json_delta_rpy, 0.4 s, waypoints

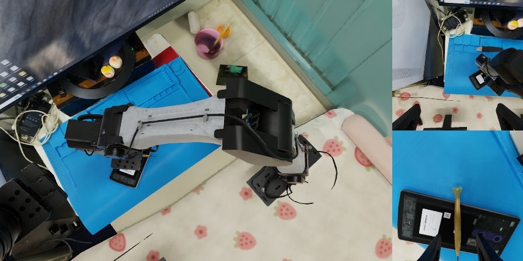R 297 43 200, 10 10 -99, 72 -70 0, 45. L 271 190 468, 49 -1 -87, -2 -100 1, 95. Camera 97 -11 868, 20 -17 -97, -65 -76 0

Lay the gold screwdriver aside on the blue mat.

{"right": {"position": {"x": 0.3, "y": 1.5, "z": -19.1}, "rotation": {"roll": 0.5, "pitch": -0.5, "yaw": 0.3}, "grip": 0.47}}
